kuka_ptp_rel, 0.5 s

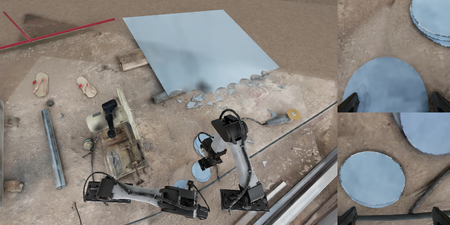R joints 25 148 45 12 0 0, 222 -207 74, -1 -1 -100, 42 -91 0, 93. L joints -96 177 98 -18 -43 -89, 74 -69 19, 68 1 -73, -11 -99 -12, 92. Camera -111 44 1224, 52 1 -85, 5 -100 2

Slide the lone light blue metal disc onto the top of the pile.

R: GRIP(93.2)
L: PTP_REL {A1 0.22, A2 -2.54, A3 -8.45, A4 6.08, A5 0.13, A6 -0.11}
L: GRIP(93.2)
